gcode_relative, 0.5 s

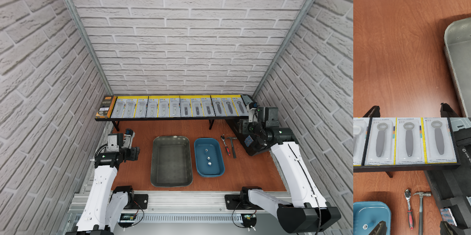R 315 -296 288, 71 1 -70, 1 -100 0, 59. L 225 296 162, 56 -11 -82, -18 -98 1, 60. Camera -124 61 886, 63 -1 -78, 0 -100 1

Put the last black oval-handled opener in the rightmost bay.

T1 G91 G1 X-7.4 Y-0.7 Z-1.3 A0.2 B-0.3 C0.0 S59.3
T2 G91 G1 X0.0 Y0.0 Z0.0 A0.0 B0.0 C0.0 S59.4
